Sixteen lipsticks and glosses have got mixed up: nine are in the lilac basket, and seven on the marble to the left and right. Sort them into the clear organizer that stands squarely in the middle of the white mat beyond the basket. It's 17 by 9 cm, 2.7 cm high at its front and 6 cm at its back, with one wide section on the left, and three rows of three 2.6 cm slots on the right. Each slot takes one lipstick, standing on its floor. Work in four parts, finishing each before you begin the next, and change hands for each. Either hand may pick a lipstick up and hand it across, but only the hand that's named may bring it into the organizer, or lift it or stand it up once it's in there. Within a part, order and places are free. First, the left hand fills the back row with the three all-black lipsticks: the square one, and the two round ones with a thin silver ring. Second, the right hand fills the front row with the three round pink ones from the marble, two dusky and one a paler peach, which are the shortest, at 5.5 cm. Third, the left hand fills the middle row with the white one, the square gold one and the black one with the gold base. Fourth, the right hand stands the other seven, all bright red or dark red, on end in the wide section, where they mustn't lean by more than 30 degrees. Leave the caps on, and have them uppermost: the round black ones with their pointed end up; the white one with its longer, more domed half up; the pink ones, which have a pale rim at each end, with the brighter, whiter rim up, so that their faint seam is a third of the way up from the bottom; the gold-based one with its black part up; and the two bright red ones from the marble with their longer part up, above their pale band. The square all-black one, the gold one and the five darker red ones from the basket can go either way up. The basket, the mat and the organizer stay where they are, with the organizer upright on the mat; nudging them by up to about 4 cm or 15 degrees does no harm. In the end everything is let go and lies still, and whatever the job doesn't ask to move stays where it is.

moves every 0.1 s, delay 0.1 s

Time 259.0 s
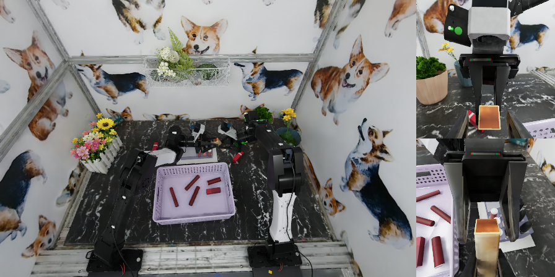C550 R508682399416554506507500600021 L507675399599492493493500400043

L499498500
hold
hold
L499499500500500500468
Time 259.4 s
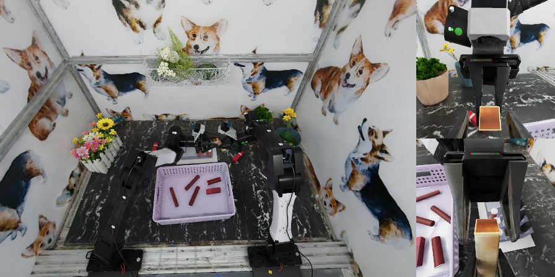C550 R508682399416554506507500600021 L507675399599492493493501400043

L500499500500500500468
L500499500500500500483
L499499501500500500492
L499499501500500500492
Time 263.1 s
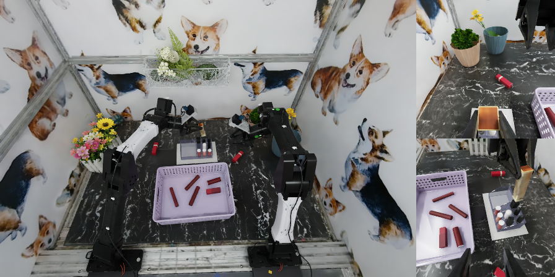C550 R519664392418557505507501600037 L488667414592536514512506401020

R498481492 L490522497494502507490
R498481492 L492519497495503506490
R498480492 L493519498495503506490
R498480492 L493520498495503506490
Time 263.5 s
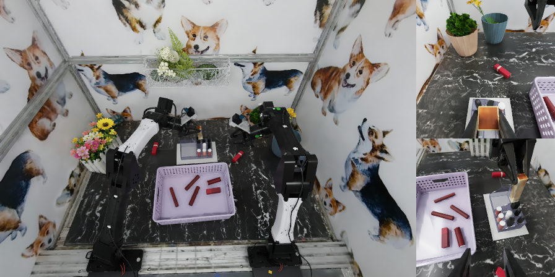C550 R519663391418557505507501600037 L486671414590543511511505401020

R498482493 L494520497495502505490
R498484493 L494517496495501503490
R498485494 L495513496496501501490
R498486494 L496510498497501500490
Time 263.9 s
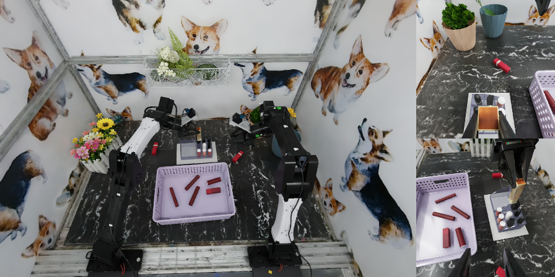C550 R519662391418557505507501600037 L485673414588547510509504400020

R498486494 L496510498496501500490
R499487495 L497510498496501500490
R499492497 L497509498497501500490
R500498499 L499506499
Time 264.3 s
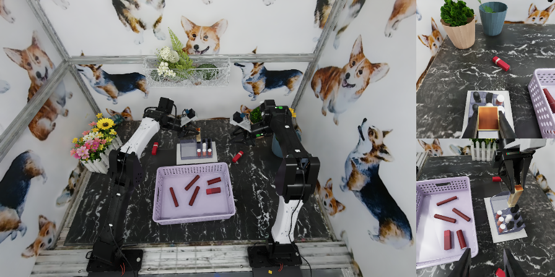C550 R519658389417555506507499600037 L484675414587548509509502400020

R501502501
R501502501 L502500498
R501503501 L502499499
R500503501 L502499499
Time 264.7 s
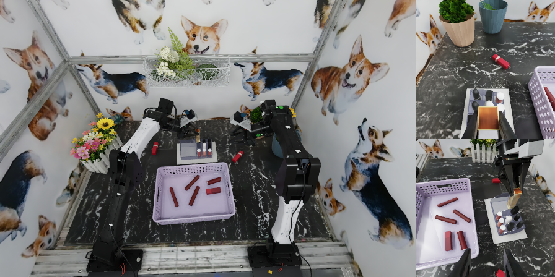C550 R519657389416554506507499600037 L483676414587549508509501400020

R500502501 L501498499
R500502501 L501497499
R500502501 L501496499
R500502501 L501497500
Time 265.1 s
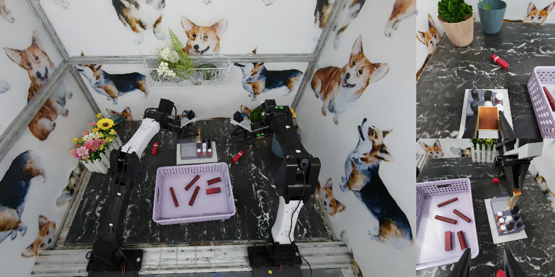C550 R519657389416554506507499600037 L484677414587548507508500400020

R500502501 L501497500
R500502501 L500497500
R500502501 L500497500
R500502501 L500497500
R500502501 L500497500
R500502501 L500497500
R500502501 L500497500
R500502501 L500497500
R500502501 L500497500
R500502501 L501499500
R500502501 L501500500500501499490
L501502499499502500490
L501504499
L500509499
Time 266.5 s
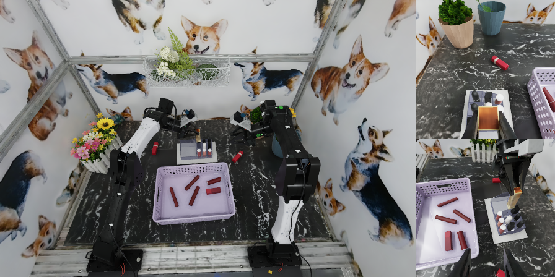C550 R519658389416554506507500600037 L484675414588547508507502400020

L500519498496501501490
L499523498495500501490
L499525498495500501490
L499521499496500501490
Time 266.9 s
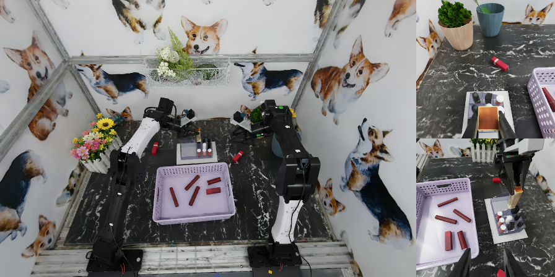C550 R519658389416554506507500600037 L484676413588547506507502400020

L500512501
L500511501
L500514500
L500516500
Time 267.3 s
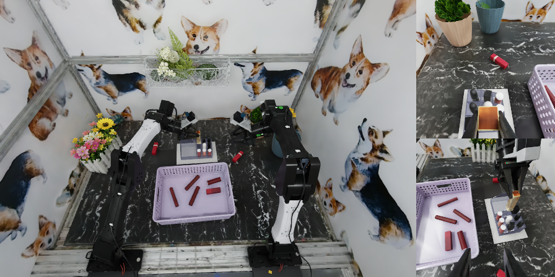C550 R519658389416554506507500600037 L484680414588548506506500400020

L500513500
L500508500
L500510499
L500509499
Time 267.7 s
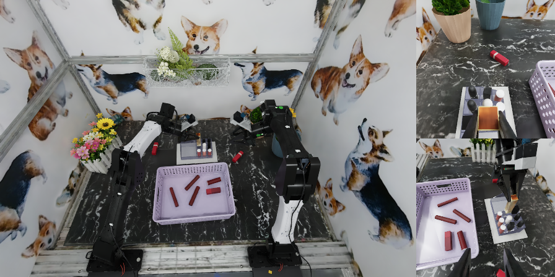C550 R519658389416554506507500600037 L484684414588548505507499400020

L500507500
L500506499
L500506500
L500508499
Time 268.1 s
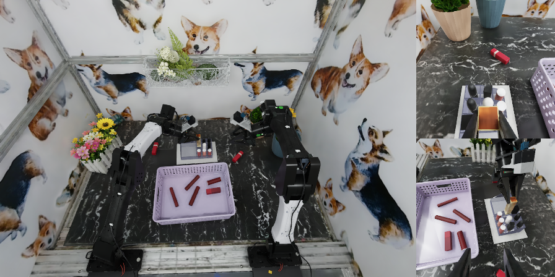C550 R519658389416554506507500600037 L484686414588548505507499400020

L500508499
L500509499
L500508498
L500507499
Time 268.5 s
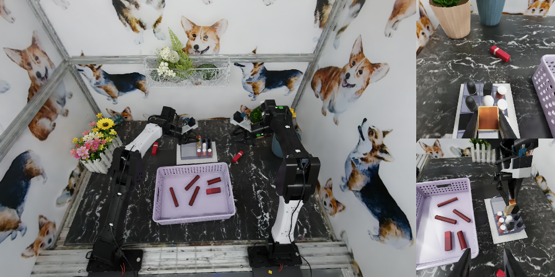C550 R519658389416554506507500600037 L484689414588548505507499400020

L500507499
L500507499
L500508499
L500508498
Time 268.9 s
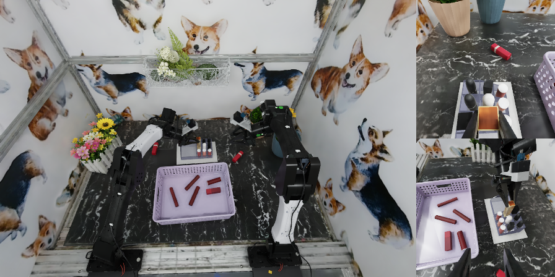C550 R519658389416554506507500600037 L484691414588548505507499400020

L500508499
L500510498
L500509499
L500510498
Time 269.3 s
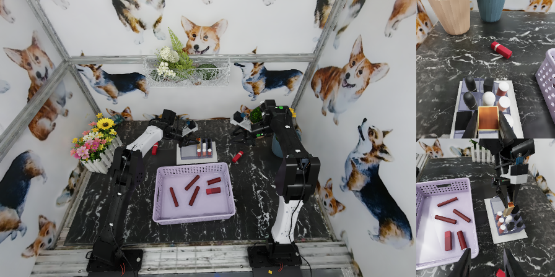C550 R519658389416554506507500600037 L484693414588548506507500400020

L500509499
L500510498
L500511498
L500512498
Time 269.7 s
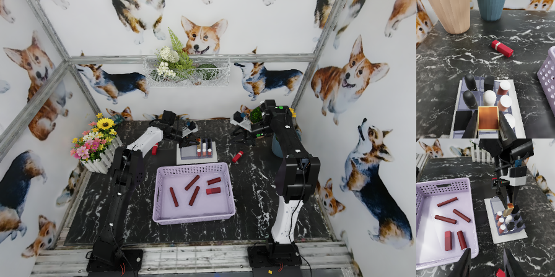C550 R519658389416554506507500600037 L484695414588548506507500400020

L500511498
L500510498
L500510498
L500509498
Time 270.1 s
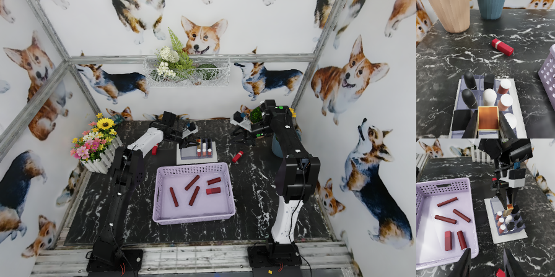C550 R519658389416554506507500600037 L484696414588547506507501400020

L500508498
L500508498
L500508498
L500508498
L500508498
L500506498
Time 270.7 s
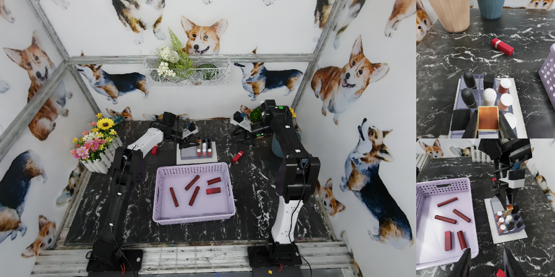C550 R519658389416554506507500600037 L484697414588548506507500400020

L500505499
L500504499
L500504499
L500504499
L501502500
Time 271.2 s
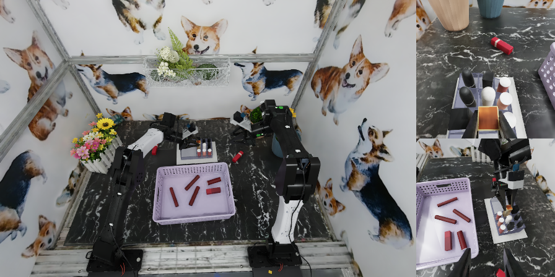C550 R519658389416554506507500600037 L484698414588548506507500400020

L501501500
hold
hold
L500498501
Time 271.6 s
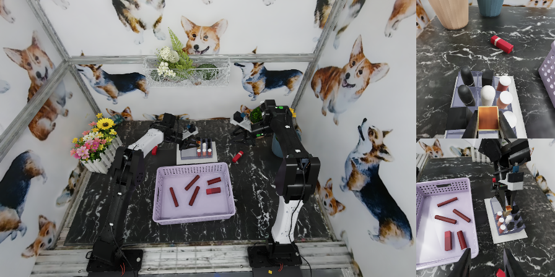C550 R519658389416554506507500600037 L484699413588548505507499400020

L500498501
L500498501
L500498500
L500498500
L500498501
hold
L500498500
hold
L500499500500500500514
L500499500500500500506
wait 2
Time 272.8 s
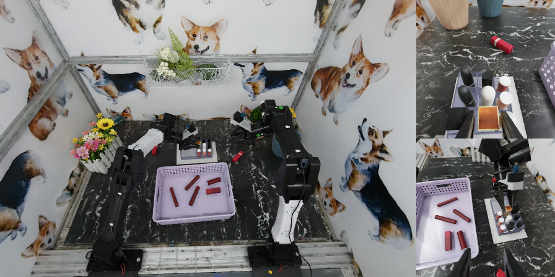C550 R519658389416554506507500600037 L484699413588548505506499400028

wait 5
L501498499
L503497498
L502493499
L501490500
L500484500
L500480500
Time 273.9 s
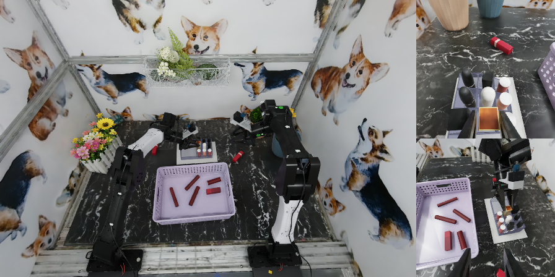C550 R519658389416554506507500600037 L484697414588548505506499400026

L500469496500500502515
L500457493500499505515
L503459479500498508508
L505466466499498511500
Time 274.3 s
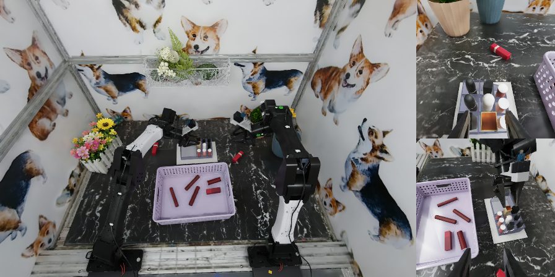C550 R519658389416554506507500600037 L484690414587548505506499400040

L507471457499498512500
L507478457500497512500
L505488457500495513500
L503496459500494513500
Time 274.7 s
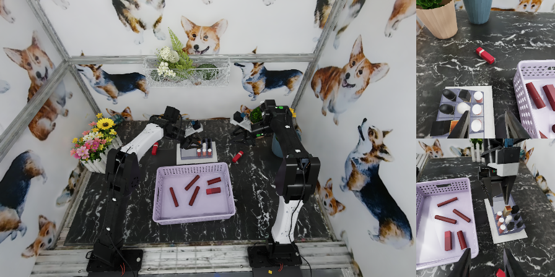C550 R519658389416554506507500600037 L488682400582557503505497400040

L504500462502494513500
L505501464503494512500
L504501465504494512500
L504504466504494512500
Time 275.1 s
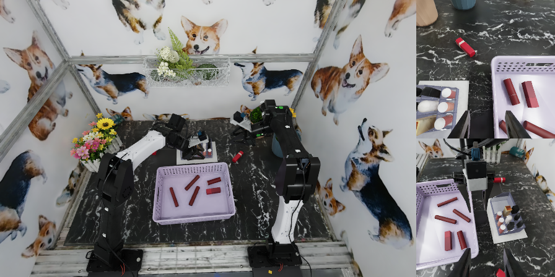C550 R519658389416554506507500600037 L491684384575566501506495400040

L504506467504494512500
L503508467504493512500
L502512468504493511500
L502515470504493511500
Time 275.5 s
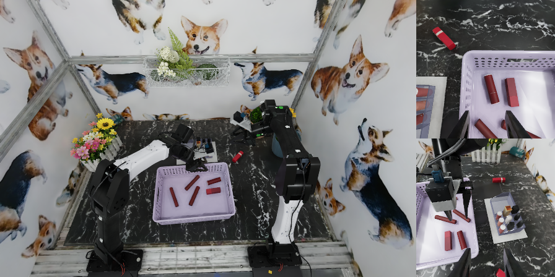C550 R519658389416554506507500600037 L494688370567575501508495400040

L502515473504493511500
L500509486505493508500
L499510490505493507500
L497510494505493506500
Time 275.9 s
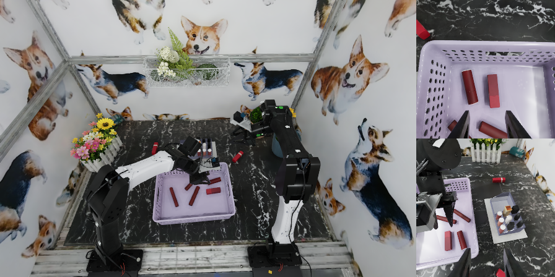C550 R519658389416554506507500600037 L497694359558581501509495401040

L497511493505494506500
L498510494504495505500
L499505496505496503500
L498504500505496503500
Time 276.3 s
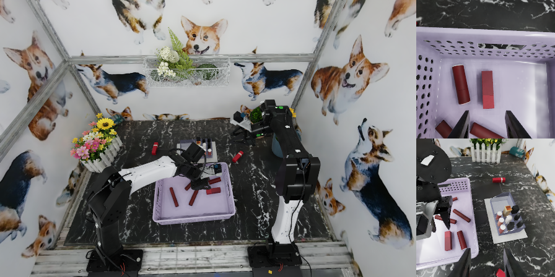C550 R519658389416554506507500600037 L497699356554584503511496401040

L496504502504496503500
L496504502504496502500
L496507501503496503500
L496509500503496503500
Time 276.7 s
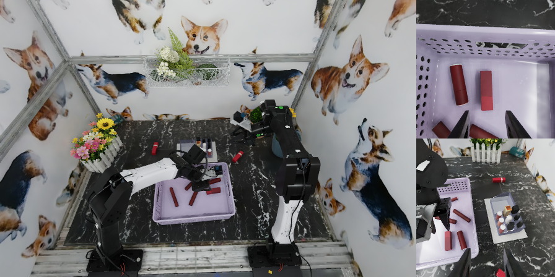C550 R519658389416554506507500600037 L497701355552585504513497401040

L497509501503497503500
L497509501503497503500
L496507502503497503500
L496507502502497503500
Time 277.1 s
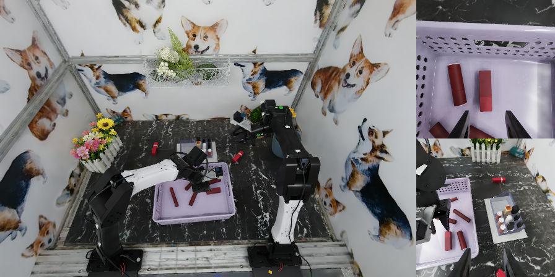C550 R519658389416554506507500600037 L498702355551586505513498401040

L495507502502497503500
L495507502502497502500
L495507501502497502500
L496505501501498502500
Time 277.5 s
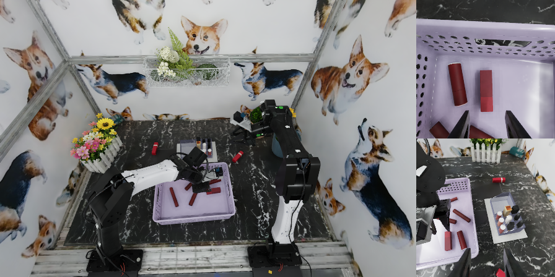C550 R519658389416554506507500600037 L497703355550586506514499401040

L499500502
L500498502
L501497501
L501497501
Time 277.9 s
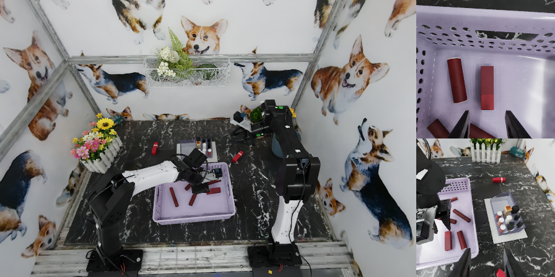C550 R519658389416554506507500600037 L496704355549587507516500401040

L501498500
L501498500
L501498500
L501497500
L501498500
L501498500
L501498500
L501498500
L501498500
L501498500
L501498501
L501498501
L501498501
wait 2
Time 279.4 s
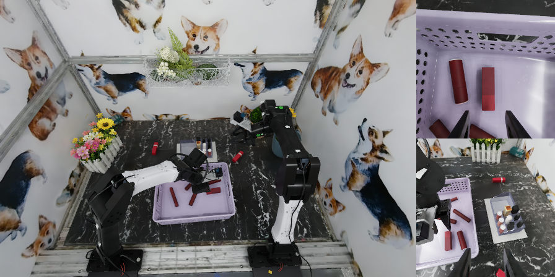C550 R519658389416554506507500600037 L497704355549587508516500401040

hold
L501504499
L502508499
L504514500
L506520500
L507527499
L505532498
L502529497498499502500
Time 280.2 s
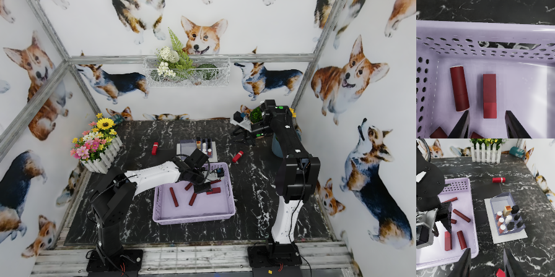C550 R519658389416554506507500600037 L499705356551586509515502401040

L500527497498499502500
L500525498
L499525498498499502500
L498527497498499503500
